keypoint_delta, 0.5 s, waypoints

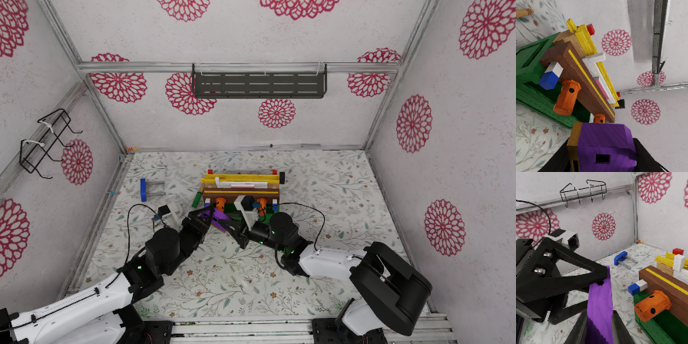R -101 660 372, -91 4 41, 41 21 89, 21. L -153 664 389, 42 22 88, 35 -93 6, 53. Camera 881, -1 77 64, 100 1 0

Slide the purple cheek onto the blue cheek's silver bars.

R500499500509503522492495484 L500500500504487501494513499
